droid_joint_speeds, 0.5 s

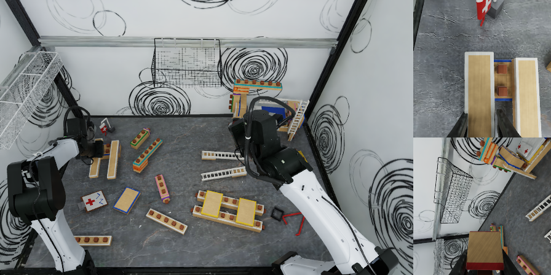R joints 29 71 78 -33 13 80, 353 -151 365, 88 22 -42, -32 -38 -87, 31. L joints 12 113 78 -25 1 3, 472 396 74, 51 8 -86, 14 -99 -1, 31. Camera -131 -49 897, 64 -2 -77, -1 -100 1

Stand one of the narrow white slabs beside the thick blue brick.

[0.00, 0.00, 0.00, 0.00, 0.00, 0.00, 1.00, 0.00, 0.00, -0.01, 0.01, 0.00, 0.00, 1.00]
